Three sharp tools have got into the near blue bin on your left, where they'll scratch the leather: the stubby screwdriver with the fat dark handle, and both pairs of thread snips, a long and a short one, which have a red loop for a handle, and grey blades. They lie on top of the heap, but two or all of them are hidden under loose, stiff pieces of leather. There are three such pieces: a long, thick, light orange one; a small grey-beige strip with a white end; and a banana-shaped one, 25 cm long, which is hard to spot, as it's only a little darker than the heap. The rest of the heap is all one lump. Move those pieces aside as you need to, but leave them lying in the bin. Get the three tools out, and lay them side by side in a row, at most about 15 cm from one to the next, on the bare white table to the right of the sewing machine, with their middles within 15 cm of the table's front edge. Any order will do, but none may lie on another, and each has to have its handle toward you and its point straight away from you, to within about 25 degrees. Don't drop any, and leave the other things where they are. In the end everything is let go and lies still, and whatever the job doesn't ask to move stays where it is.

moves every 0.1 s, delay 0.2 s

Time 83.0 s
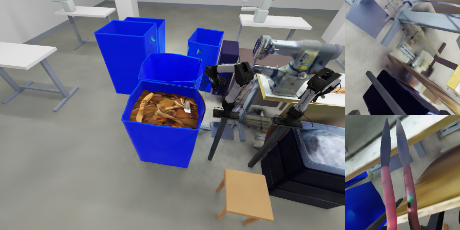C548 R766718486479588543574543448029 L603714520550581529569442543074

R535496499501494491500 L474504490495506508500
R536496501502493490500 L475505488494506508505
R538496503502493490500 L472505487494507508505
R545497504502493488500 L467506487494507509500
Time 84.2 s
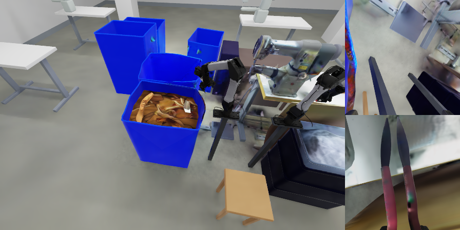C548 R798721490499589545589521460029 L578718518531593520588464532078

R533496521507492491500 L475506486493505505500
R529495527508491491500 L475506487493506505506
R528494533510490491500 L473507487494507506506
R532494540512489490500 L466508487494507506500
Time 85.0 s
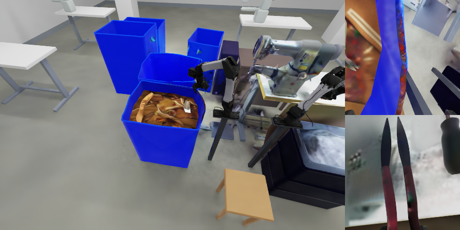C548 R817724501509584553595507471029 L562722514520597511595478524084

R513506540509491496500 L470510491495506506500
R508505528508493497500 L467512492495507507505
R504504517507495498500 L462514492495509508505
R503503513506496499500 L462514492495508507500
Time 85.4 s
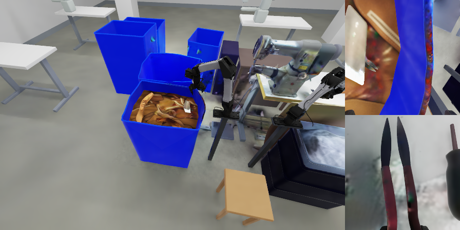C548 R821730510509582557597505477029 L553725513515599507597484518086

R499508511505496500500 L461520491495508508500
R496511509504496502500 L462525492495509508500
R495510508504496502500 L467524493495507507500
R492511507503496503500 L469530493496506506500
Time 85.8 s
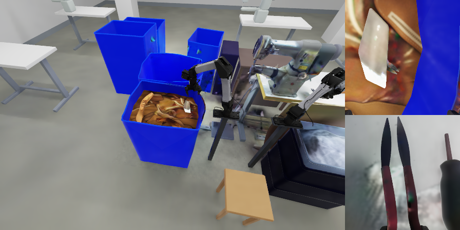C548 R824731512513580559597501477029 L542732512508600503599492509088

R491511507503496504500 L471534494496506506500
R491510506503496504500 L475531495497505505500
R491509506503496504500 L481537494497503503500
R491508506503496504500 L486541494497502502500
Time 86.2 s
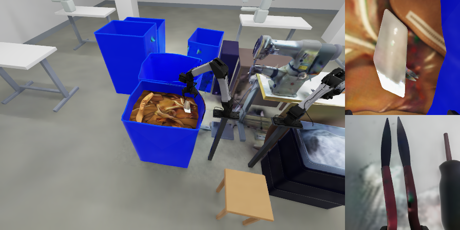C548 R824732512513580559597501477029 L536740512504600501600496503088

R491507506503496504500 L490539492497501501500
R490507506503496504520 L496530490497500500500
R490507506503496504520 L498517489497499500500
R490506506503496504513 L498509490497499500500
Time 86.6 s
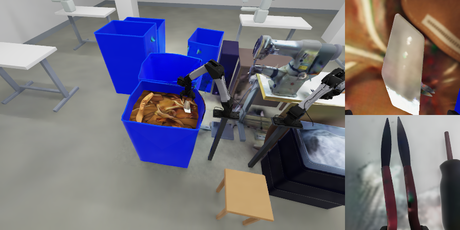C548 R824733512513580559597501477042 L533749513501600502600499500088

R491506505502497504500 L500508489497498499500
R493504503501497503500 L501508488496498498500
R494502502 L502508487496498498500
R495492499 L503508488496499498500
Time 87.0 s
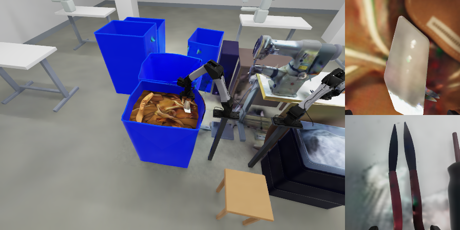C548 R823734513510578561598503480048 L532749514500600503600500501088

R496482496 L504507491497499498500
R495469489 L503504495
R495456483 L502502498
R495447479 L501500499
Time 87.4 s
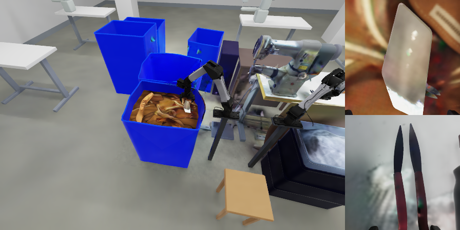C548 R821733513506579561598506482048 L532751511501600500600499502088

R500446483501502497500
R504448481501502495511
R504454482501502496511
R502459482501501496506
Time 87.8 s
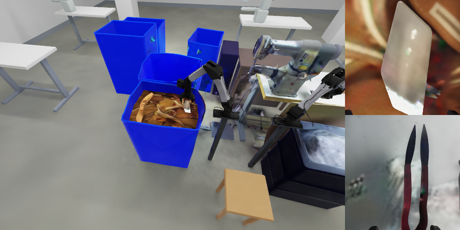C548 R818725509505579561598507482056 L532751511501600500600499502088

R503461483501501496500
R504462485502501495500
R504463487502501495500
R504464488502502495500
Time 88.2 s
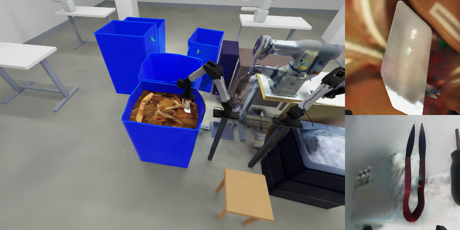C548 R817722505504580560598508483059 L532751511501600500600499502088

R503465489501502496500
R503466489501502496500
R503467489501502496500
R505468491501502495500
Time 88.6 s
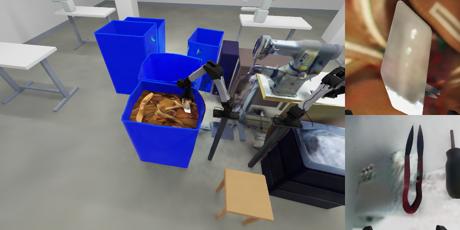C548 R817720503504579561598508483059 L532751511501600500600499502088

R506469493502502494500
R506471494502501494500
R506472494502501495500
R506473494501502495500
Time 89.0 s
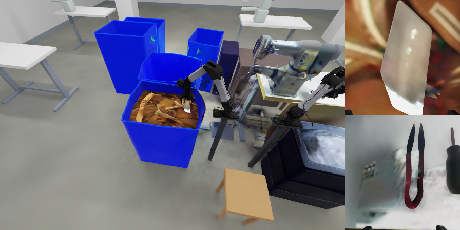C548 R816719503504579561598508483059 L532751511501600500600499502088

R506473494501502495500
R507475496501502495500
R506482497501501496500
R503493498
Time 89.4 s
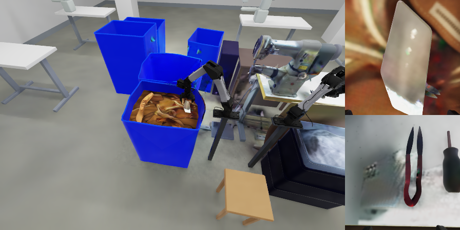C548 R817712501507578562598505482059 L532751511501600500600499502088

R500502499
R500503500
R500503500
R501503500
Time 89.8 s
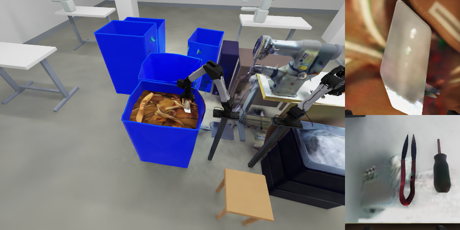C548 R818711501508578562598504482059 L532751511502600499600498502088

R501503500
R501503500
R501503500
R500503500
R501503500
R501502500
R501502500
R501502500
R500502500
R500502500
R501502500
R500502500
R500502500 L500503502
R500502500 L501505503
R501502500 L501508504
R501502500 L501510505
L501512506
L500512507
L499512508
L498512510
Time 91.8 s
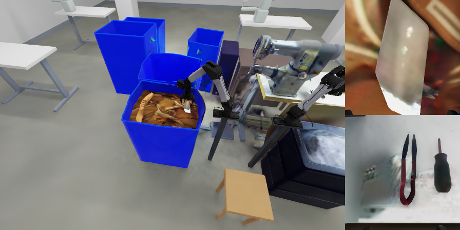C548 R818711501508578562598505482059 L534753510504600498600496502088

L497512511
L497513512502500503500
L498513512502500503500
L498512512502500503500
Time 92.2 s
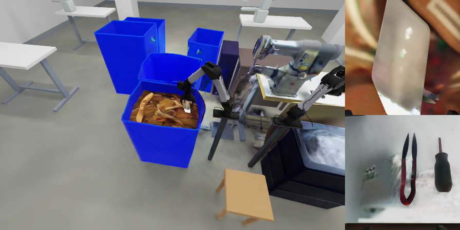C548 R818712501508578562598505482059 L534756510504600498600496502088

L498512511
L497512510502500503500
L497513510
L497513510
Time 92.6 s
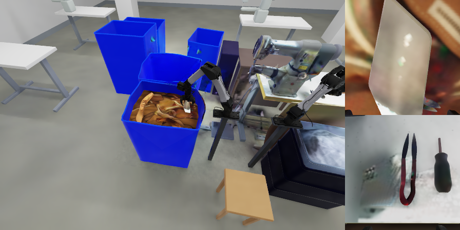C548 R818712501508578562598505482059 L534759511504600498600496502088

L497513510
L497513510
L498513509
L498513509
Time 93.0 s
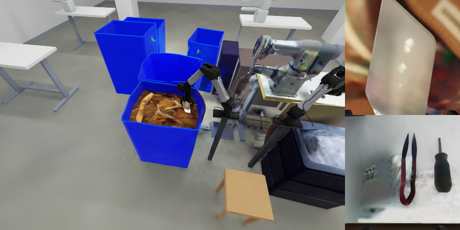C548 R818712501508578562598505482059 L534762511504600498600496502088

L498513509
L497513510
L497513510
L497512509
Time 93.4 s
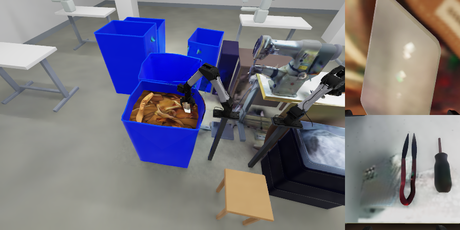C548 R818712501508578562598505482059 L534765511504600498600496502088

L498512509
L498513509
L500500500500500500500
L500500500
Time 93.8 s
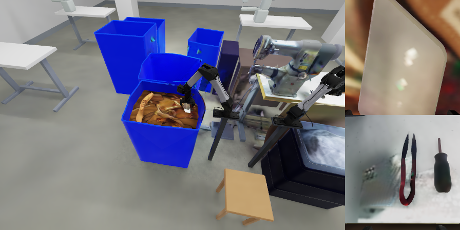C548 R818712501508578562598505482059 L534766511504600498600496502088

hold
L501500503
L501499503
L501498503
L500498502500500500495
L500499502500500500495
L499499502500500501490
L498499502500500501490
L497499502501500502490
L496499503501500502490
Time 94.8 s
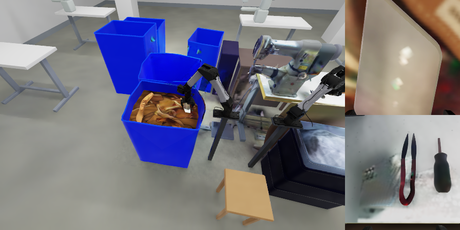C548 R818712501508578562598505482059 L535766510505600498600495502076

L496499503501500502490
L496499503501500502490
L495499502501500502490
L495499503501500502490
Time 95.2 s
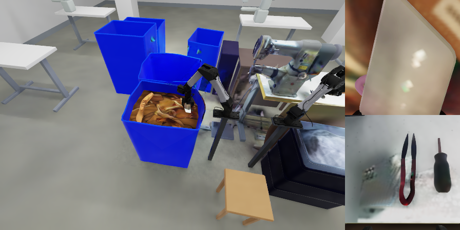C548 R818712501508578562598505482059 L535766510505600497600495502060

L496499503501500502490
L497499503501500502490
L497499502501500501490
L497499502501500501490
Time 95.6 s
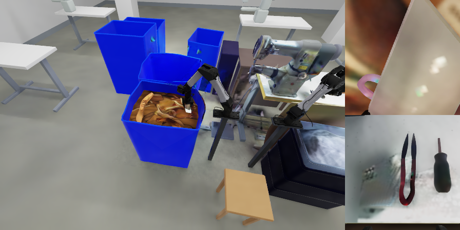C548 R818712501508578562598505482059 L535766510505600497600495502049

L498499501501500501495
L499499502501500501495
L500492501500500500495
L500485501500500500505
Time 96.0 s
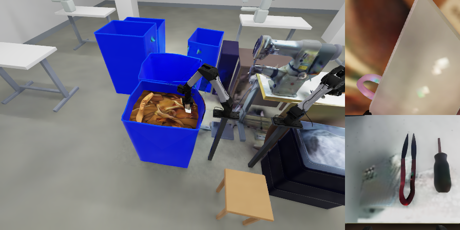C548 R818712501508578562598505482059 L534766510504600498600496502048

L499473501
L499461501
L500464501
L502473500
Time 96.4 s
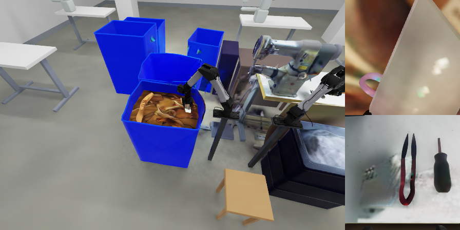C548 R818712501508578562598505482059 L534763511503600498600497502048

L505485497
L508491496498500496500
L506491496498500497500
L506491497499500497500
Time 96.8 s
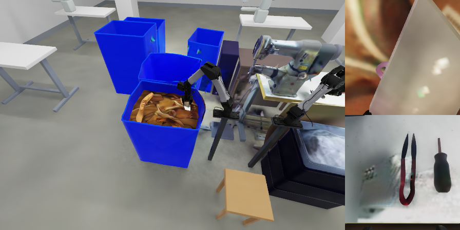C548 R818712501508578562598505482059 L533759511501600499600499502048

L504491498
L502492500
L500494501
L500498500
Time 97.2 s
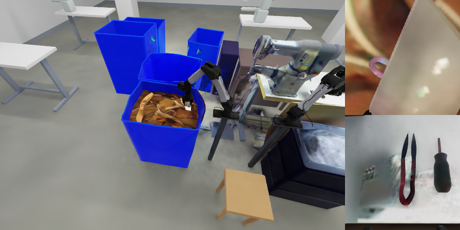C548 R818712501508578562598505482059 L534757511503600498600497502048

hold
hold
hold
L486501506500506500500
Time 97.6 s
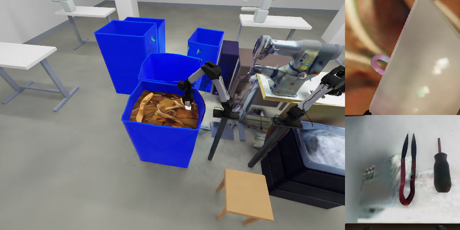C548 R818712501508578562598505482059 L534756511503600498600497502048

L473501512500511500500
L467503514500513500500
L469514510498515497500
L475522502495517493500
L478523500494516493500
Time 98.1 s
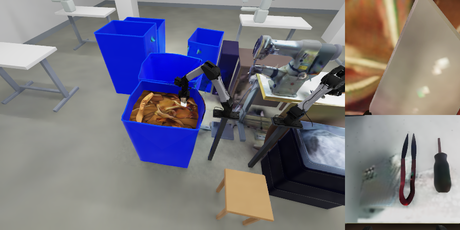C548 R818712501508578562598505482059 L522751519497600502600504492048

L480530500495516494500
L483540500495515494500
L489542497495513494500
L497541492495508494500
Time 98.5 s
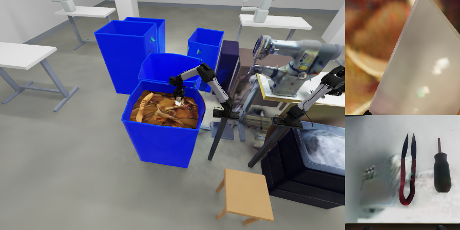C548 R818712501508578562598505482059 L511753523497600502597503478048

L504534489495505494500
L504529490496503495500
L503528491497502496500
L505527491497501496534
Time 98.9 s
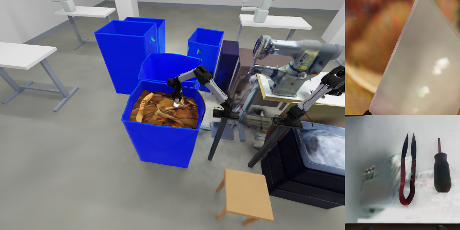C548 R818712501508578562598505482059 L509759523499600500596501472048

L504526491497501496534
L504525491497501496520
L504525491497501496500
L504525491497500497500
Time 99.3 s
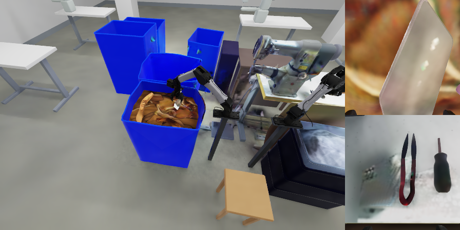C548 R818712501508578562598505482059 L509759523500600500596500471081

L504525491497500497500
L504498493497500497500
L502467496498499498500
L508459494499491499496
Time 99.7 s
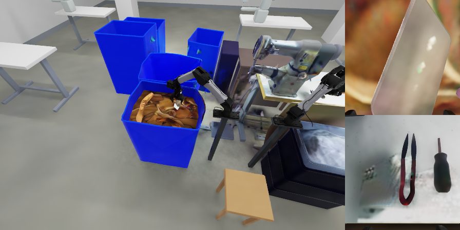C548 R818712501508578562598505482059 L510762522502600498596498471081

L514457493500483500500
L520463491500476501493
L522470491500472501495
L522479492501470502492
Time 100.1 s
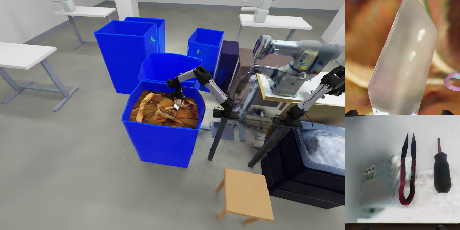C548 R818712501508578562598505482059 L513755520504600497598496480076

L521484494501469502495
L518484498502468504493
L514482501503468507495
L513481502503468507492
